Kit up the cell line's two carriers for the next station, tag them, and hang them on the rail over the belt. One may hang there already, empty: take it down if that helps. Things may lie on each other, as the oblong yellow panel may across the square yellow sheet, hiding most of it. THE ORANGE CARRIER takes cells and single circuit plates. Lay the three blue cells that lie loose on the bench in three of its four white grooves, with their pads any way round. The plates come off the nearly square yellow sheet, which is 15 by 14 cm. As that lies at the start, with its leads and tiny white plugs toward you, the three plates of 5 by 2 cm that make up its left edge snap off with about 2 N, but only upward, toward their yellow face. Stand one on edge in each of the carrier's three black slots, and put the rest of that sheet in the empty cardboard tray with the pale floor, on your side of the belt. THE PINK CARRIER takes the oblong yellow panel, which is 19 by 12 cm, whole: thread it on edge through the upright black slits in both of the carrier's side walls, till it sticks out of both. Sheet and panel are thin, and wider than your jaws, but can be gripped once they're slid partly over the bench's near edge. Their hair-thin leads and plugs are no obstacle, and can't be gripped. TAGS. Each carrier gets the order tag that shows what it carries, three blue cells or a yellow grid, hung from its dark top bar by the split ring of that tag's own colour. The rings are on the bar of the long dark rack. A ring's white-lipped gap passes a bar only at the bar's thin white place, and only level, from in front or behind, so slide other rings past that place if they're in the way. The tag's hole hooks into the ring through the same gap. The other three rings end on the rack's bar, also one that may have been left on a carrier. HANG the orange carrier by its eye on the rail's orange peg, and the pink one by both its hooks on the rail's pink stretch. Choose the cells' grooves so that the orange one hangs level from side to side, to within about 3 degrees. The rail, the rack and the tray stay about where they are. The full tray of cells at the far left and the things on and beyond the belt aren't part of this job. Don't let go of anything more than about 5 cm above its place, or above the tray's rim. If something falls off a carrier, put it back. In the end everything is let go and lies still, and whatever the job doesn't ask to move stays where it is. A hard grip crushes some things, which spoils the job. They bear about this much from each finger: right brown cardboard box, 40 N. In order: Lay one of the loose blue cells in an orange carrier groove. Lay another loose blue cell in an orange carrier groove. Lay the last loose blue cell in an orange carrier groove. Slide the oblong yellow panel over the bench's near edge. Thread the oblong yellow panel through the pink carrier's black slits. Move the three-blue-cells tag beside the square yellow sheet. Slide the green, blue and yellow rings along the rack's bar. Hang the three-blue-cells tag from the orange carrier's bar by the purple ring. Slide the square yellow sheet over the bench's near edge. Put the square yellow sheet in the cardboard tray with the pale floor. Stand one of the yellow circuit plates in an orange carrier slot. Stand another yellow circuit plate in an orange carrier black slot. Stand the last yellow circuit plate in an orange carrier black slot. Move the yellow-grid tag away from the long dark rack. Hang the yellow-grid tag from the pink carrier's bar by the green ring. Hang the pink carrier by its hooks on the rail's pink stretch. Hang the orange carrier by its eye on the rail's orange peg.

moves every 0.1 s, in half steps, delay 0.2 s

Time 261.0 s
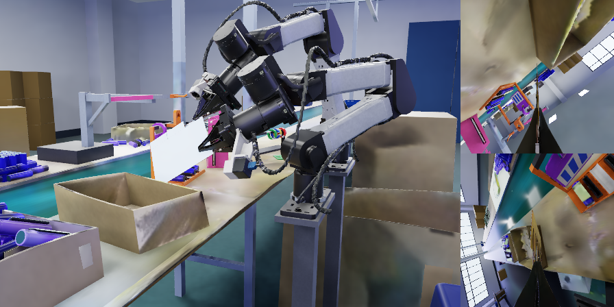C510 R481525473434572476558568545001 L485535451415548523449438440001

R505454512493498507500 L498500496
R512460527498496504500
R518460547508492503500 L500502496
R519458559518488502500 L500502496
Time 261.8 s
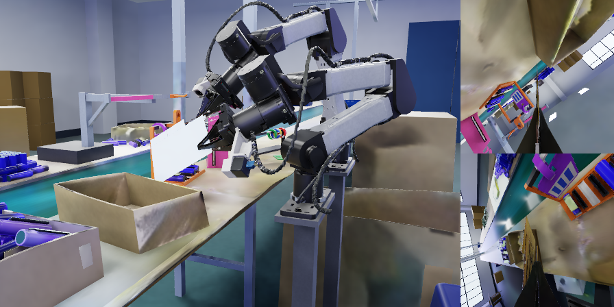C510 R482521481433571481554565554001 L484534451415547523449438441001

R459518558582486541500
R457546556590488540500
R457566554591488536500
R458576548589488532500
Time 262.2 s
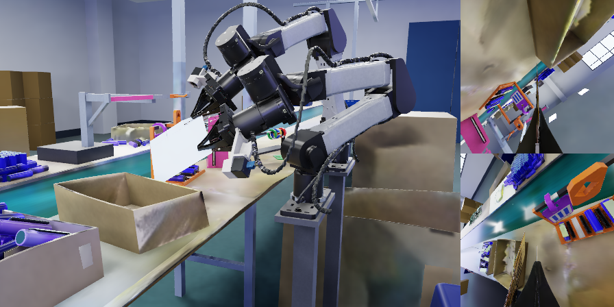C510 R477525489422563500539548579001 L484535451415548523449438441001

R469576541578488525500
R475572534568488520500
R466556529550490516500
R458546526533494511500
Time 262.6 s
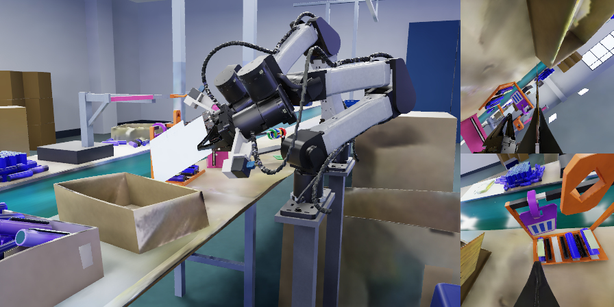C510 R474544497417553518529513595001 L484535450415547523449437441001

R452526524519498510500
R450518528511502507500
R464502519505502506500
R475490508501502506500
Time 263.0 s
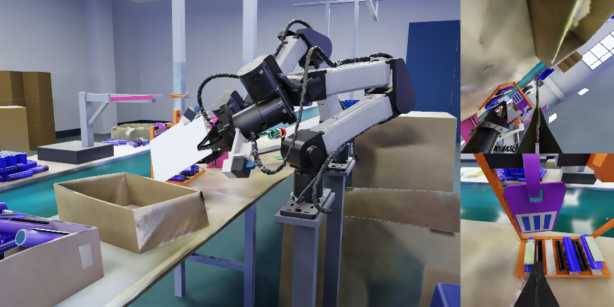C510 R470553500416548523526499597001 L484535450415547523449437441001

R482480496499500506500
R483478493497500508500
R487480493499500506500
R490484495
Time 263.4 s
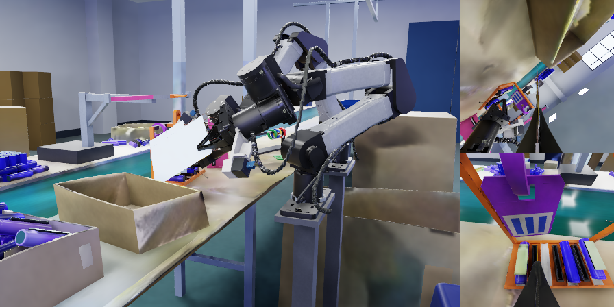C510 R468554502416548524527498596001 L484535450415547523449437441001

R490486497
R494492499
R498498500
hold
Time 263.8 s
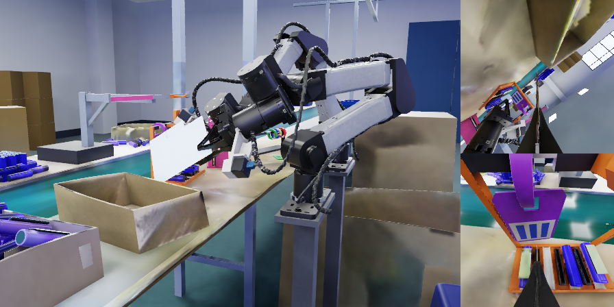C510 R466552501414546524526499596001 L484535450415547523449437441001

hold
R496504500498500502500
R492508499498498504500
R494518501
R498524504502498500500
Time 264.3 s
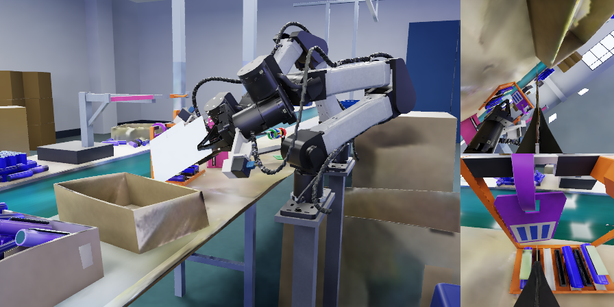C510 R466553501414545524526500596001 L484535450415547523449437441001

R501522506
R505516506
R505512506
R506512505
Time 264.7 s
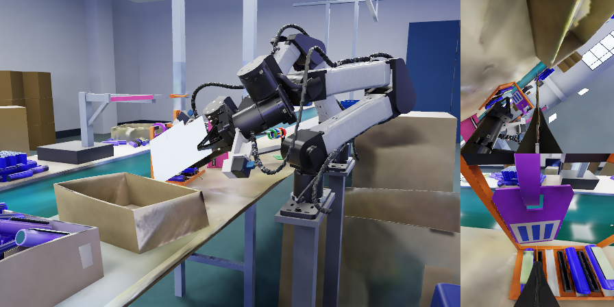C510 R465554500413544524526499597001 L484535450415547523449437441001

R506512505
R506512505
R506512505
R505510506
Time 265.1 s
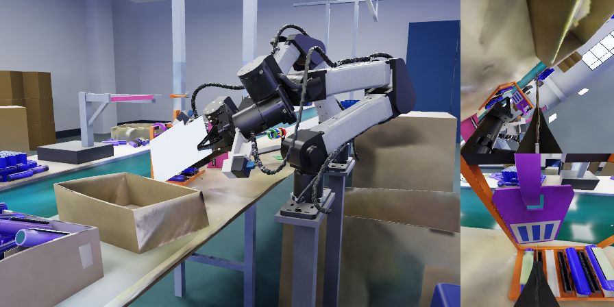C510 R465554501413544524526499597001 L484535450415547523449437441001

R502506502
hold
hold
hold
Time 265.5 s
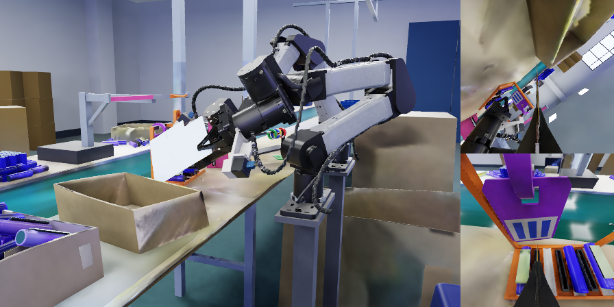C510 R466555502414545524526498596001 L484535450415547523449437441001

R502506496
R502510496
R502514498502500498500
R502518496
R504518496502500496500
R502516496
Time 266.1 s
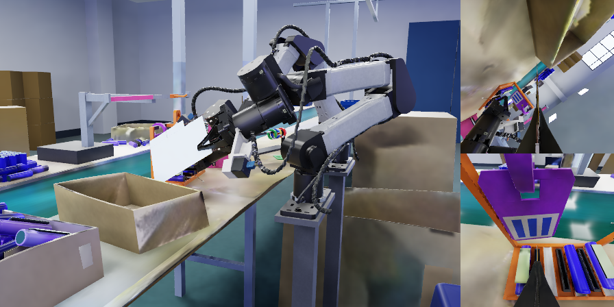C510 R466557501414545524526498597001 L484535450415547523449437441001

R502508496
R502506496
R502502496
R502502498
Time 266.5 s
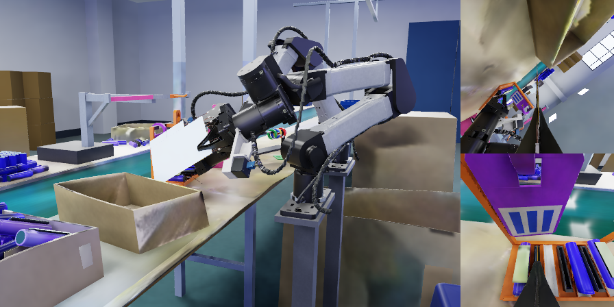C510 R466559501415546524526497597001 L484535450415548523449438441001

hold
R502502498
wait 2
R500502500502500498514
R500502500502500498509
R500502500500500500505
R498496498
R496494498
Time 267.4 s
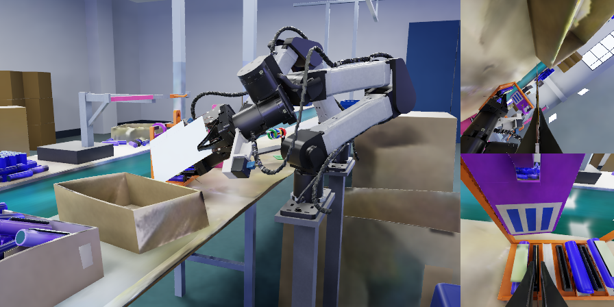C510 R466560502415547525526496596009 L484535450415548523449438441001

R498494496
R498496496
R498494496
R498494498
R498496498
R498496498
R498496498
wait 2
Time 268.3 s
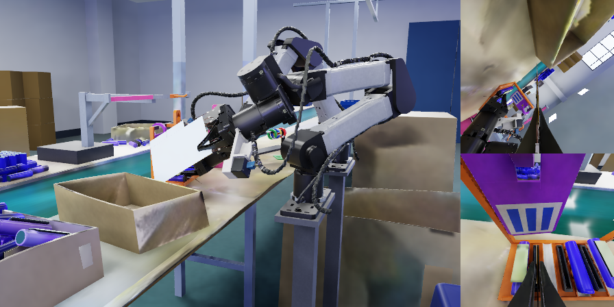C510 R466559502415546525526496597009 L484535450415548523449438441001

hold
R502492500502500498500
R504486502504500496500
R504476504
R502466502
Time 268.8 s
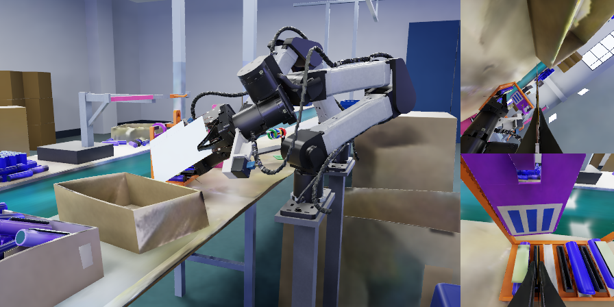C510 R466560502415546525526496597009 L484535450415548523449438441001

R500454500500500500500
R498446498498500504500
R500452504496504504500
R503462508496506502500
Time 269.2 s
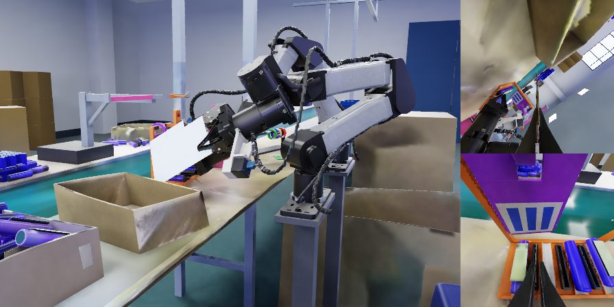C510 R466559502416548525526494596009 L484535450415548523449438441001

R538478503493506493500
R574486496490506483500
R586466476474506476500
R587452462459508469500
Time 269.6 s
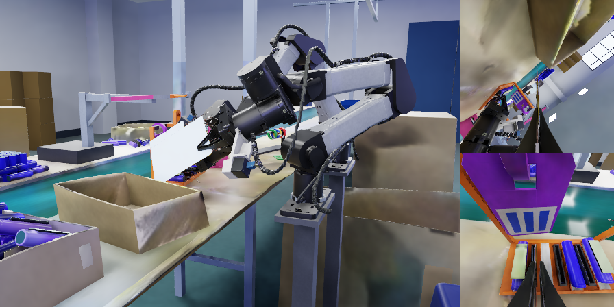C510 R469557502418551526528496596009 L484535450415548523449438441001

R556424455439514465500
R530400449425520464500
R515384444417522465500
R516384450416522463500
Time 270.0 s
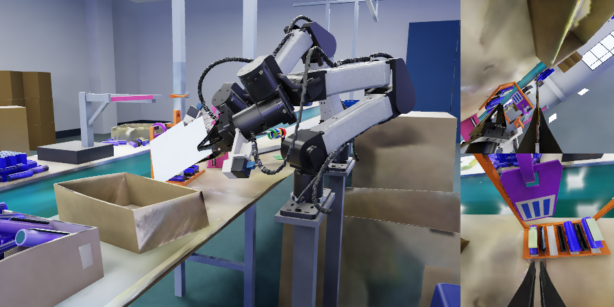C510 R476543491426567509533524591009 L484535450415548523449438441001

R511390463423520465500
R505392467429518470500
R502410472442514479512
R498428474455510486512
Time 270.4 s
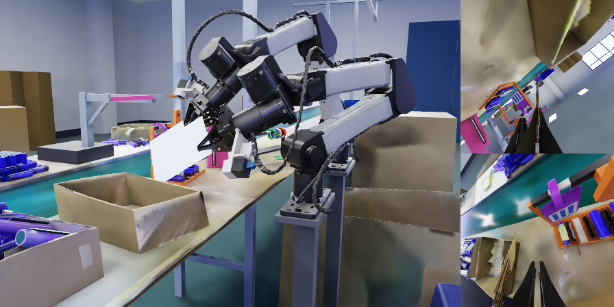C510 R472526483433573490544551573009 L484535450415548523449438441001

R502480476475506486515
R502518478489504487509
R502542480499502488506
R504548482503500490500
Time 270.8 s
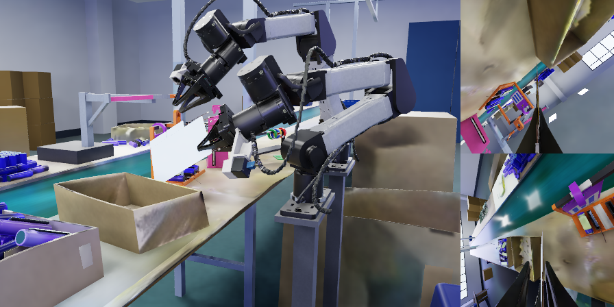C510 R470516479433571478549564559028 L484535450415548523449438441001

R506534481501500494500
R508522477
R508518475
R506524477502498498500
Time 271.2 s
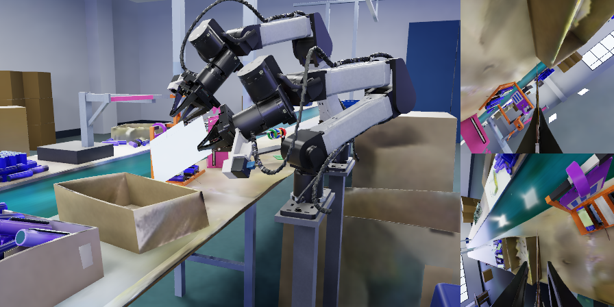C510 R470522477436574479552562559029 L484535450415548523449438441001

R505524486
R503516494
R502508498
R504504500
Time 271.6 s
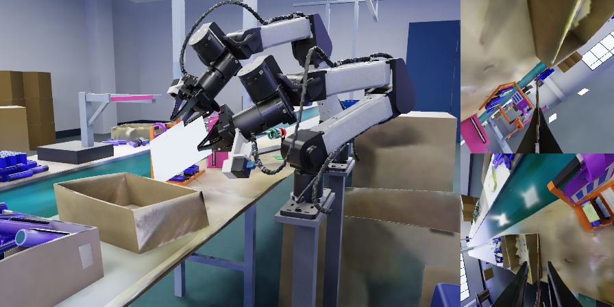C510 R470525474437575478553561559029 L484535450415548523449438441001

R504504498
R504504500
R504504500
R502504500
R502504502504500500492
R500504504504500500492
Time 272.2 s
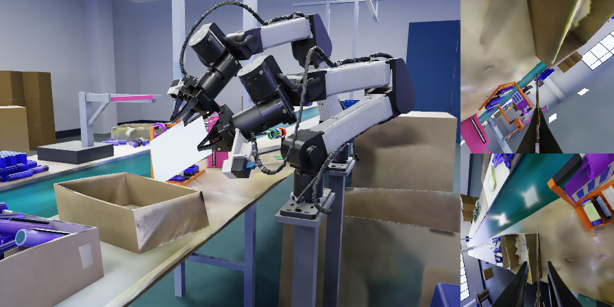C510 R470525473437575478552561559029 L484535450415548523449438441001

R500504504504500500484
R500504504502500500486
R500504502502500498489
R502504502502498498493
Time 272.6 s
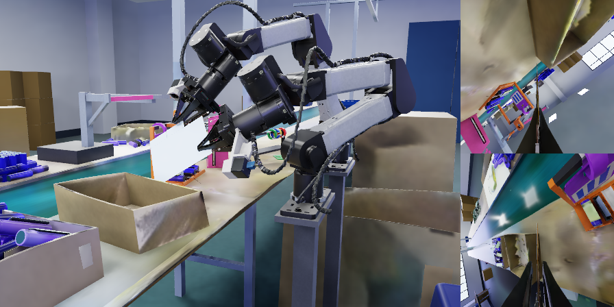C510 R470525474437575479552561559007 L484535450415548523449438441001

hold
hold
hold
hold
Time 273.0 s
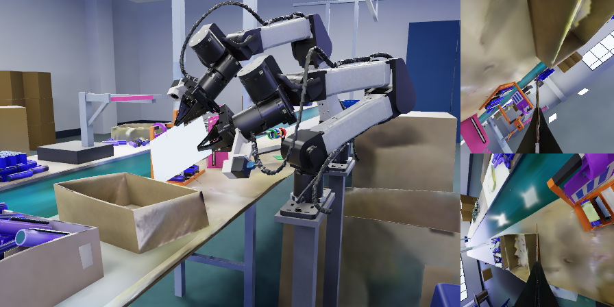C510 R470525474437575479552561560001 L484535450415548523449438441001

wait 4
R495492494484508503500
R489484489469516509500
R491488491463520509500
R496486498463522511500 L500496504
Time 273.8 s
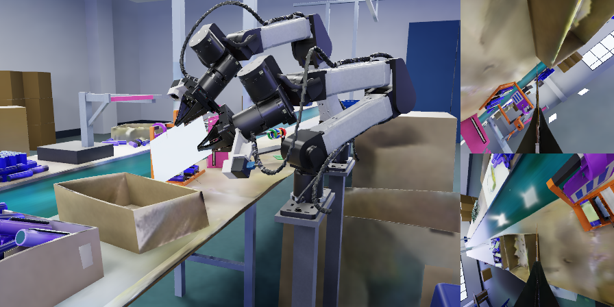C510 R470526473437574478553562557001 L484535450415548522449438440001

R502486502469518509500 L498490504
R505484506473516508500 L498488504
R500464500477510512500 L498490500
R497446494479504514500 L498492498
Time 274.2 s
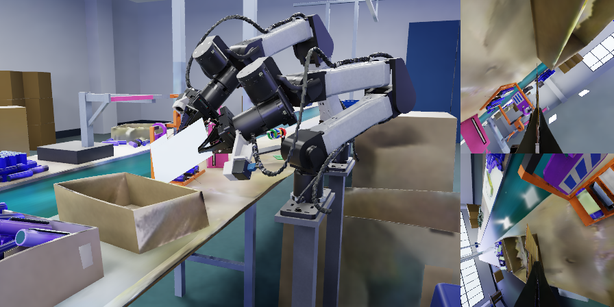C510 R472534475437574477559565548001 L485536451416548523448439440001

R499442506485500513500 L498494496
R506450524493498509500 L500494496
R510450541505494508500 L500494496
R509446557515492509500 L500496496
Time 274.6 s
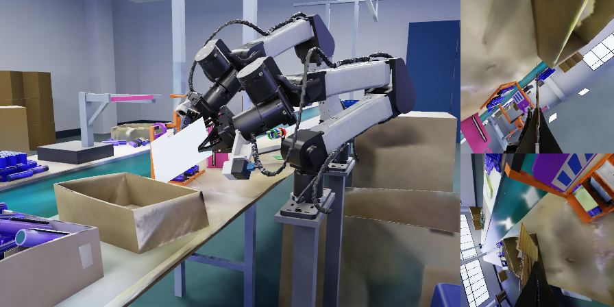C510 R473533475436573475559567545001 L484535451415548524449438440001

R494430565530490521500
R484416568541488535500 L500502496
R482446572558488541500 L500504498
R483478580572488544500 L500504498
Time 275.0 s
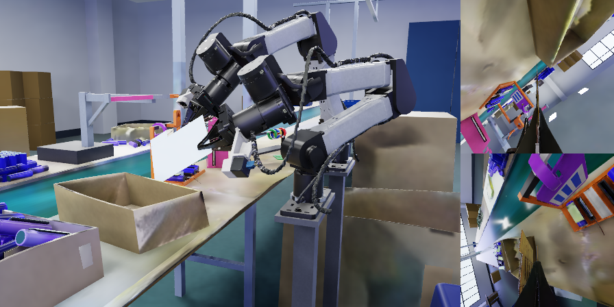C510 R473527483434573481553563556001 L484534451415547523449437441001

R487510583582490545500
R485518582589490548500
R489518579585490549500
R490512571581488549500
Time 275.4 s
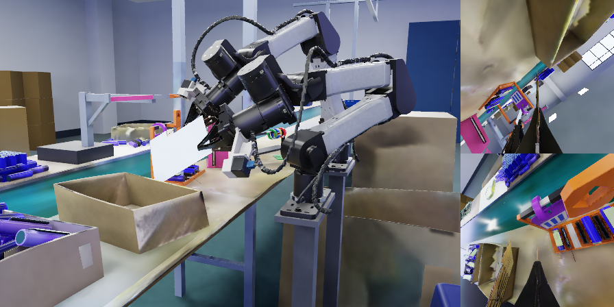C510 R473535495426567502539541582001 L484534450415547522450437441001

R495514559568488542500
R498520550557488535500
R481520540538494527500
R465528535526498520500
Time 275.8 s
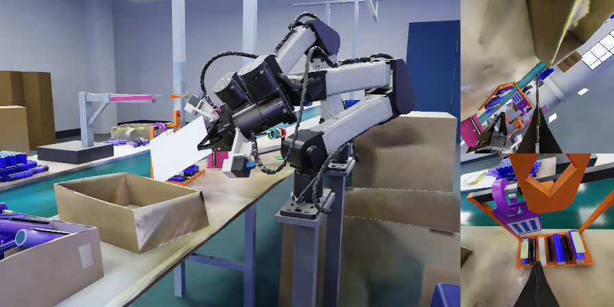C510 R476546506418554518527508596001 L484535450415547522450437441001

R454518526512502517500
R454510526503506516500
R468506519499506514500
R479506510497504512500
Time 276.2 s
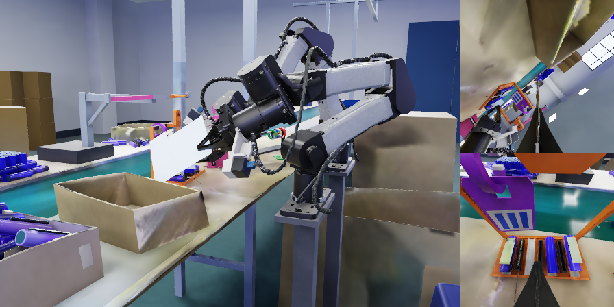C510 R472555510416550523524496597001 L484535450415548522449437441001

R484492503495504512500
R488490503495504510500
R490490505495504508500
R492490505495504508500
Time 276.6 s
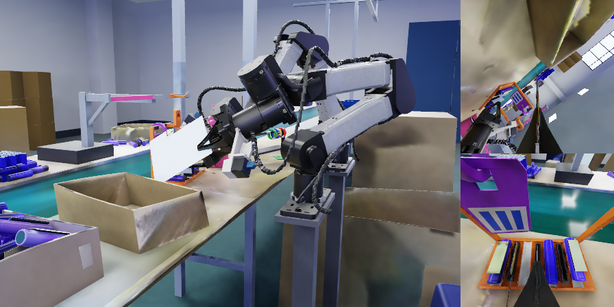C510 R470557511416548523524495597001 L484535450415548522449437441001

R492490505495504508500
R492490505495504508500
R494490505497504508500
R496492504497504506500
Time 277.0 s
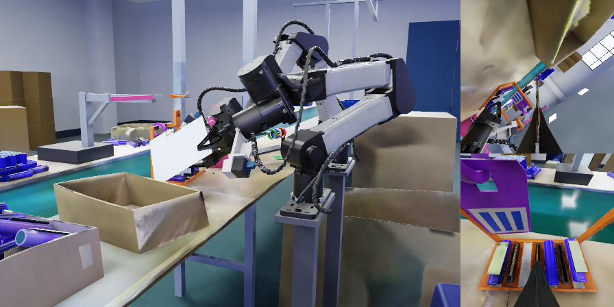C510 R470557511415548523524496597001 L484535450415548522449437441001

R498494504
R500500504
R502502504
R504502504
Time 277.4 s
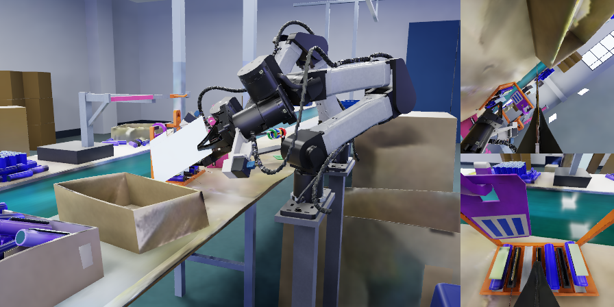C510 R469555511414545523525498597001 L484535450415548522449437441001

R504504502
R502502502
hold
hold
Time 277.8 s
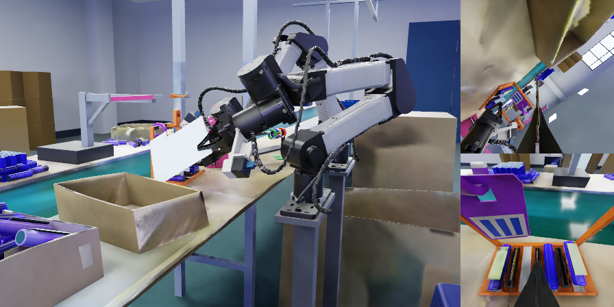C510 R469555511414545524526498597001 L484535450415547522449437441001

R500504500
R500510500502498498500
R500514500
R500518500504500496500
R500520498
R498518498502498496500
R500516498
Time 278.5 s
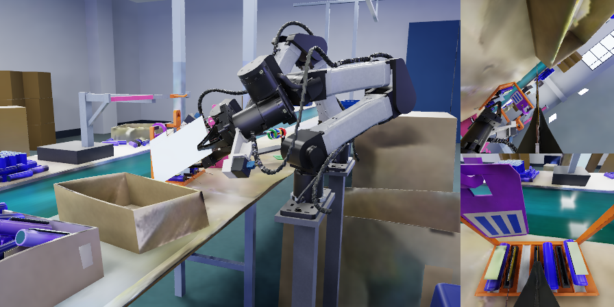C510 R469557511414546524526498596001 L484535450415547522449437441001

R500510498
R500508498
R500506498
R500506498
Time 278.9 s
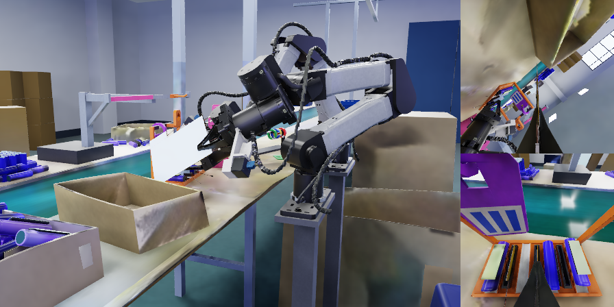C510 R469558511415546524526497597001 L484535450415547522449437441001

R500508498
R500506498
R498506498
R498504498502500498508
R498504498502500498508
R500502498502500498507
R498496498
